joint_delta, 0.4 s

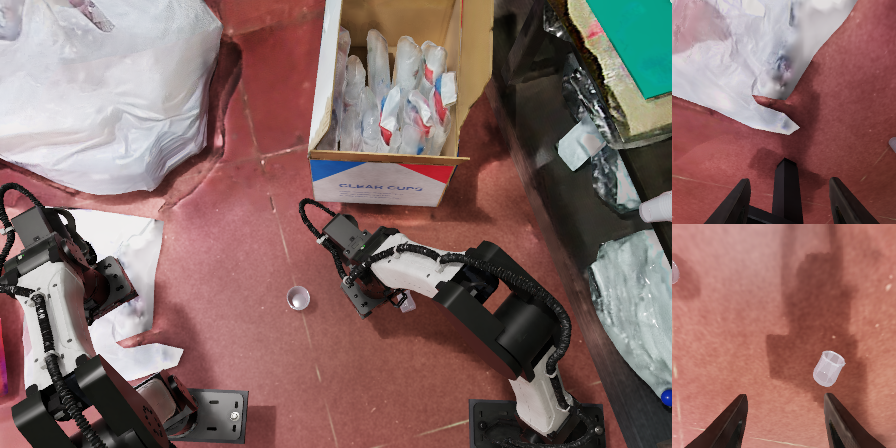R joints 50 121 65 -37 0 13, 215 -27 94, -3 -3 -100, 59 -81 0, 55. L joints 35 76 45 -58 0 0, 165 394 216, 1 0 -100, 57 -82 0, 55. Camera -2 34 1211, 29 1 -96, 4 -100 0

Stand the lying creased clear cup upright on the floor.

R407472390581485538499 L500500500500500500499
